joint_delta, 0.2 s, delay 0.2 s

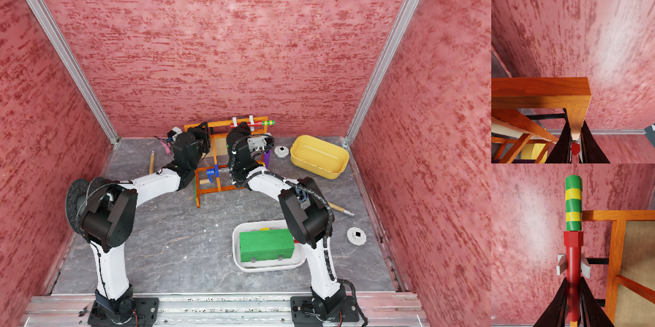R joints 34 120 88 31 42 91, 552 -62 264, 99 -14 -1, -1 0 -100, 17. L joints -27 114 77 36 -16 -90, 555 81 264, 98 -19 -1, 1 0 100, 12. Camera -131 -60 883, 63 -1 -77, -1 -100 0

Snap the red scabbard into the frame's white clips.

R500502500503496499485 L494495498497527500488
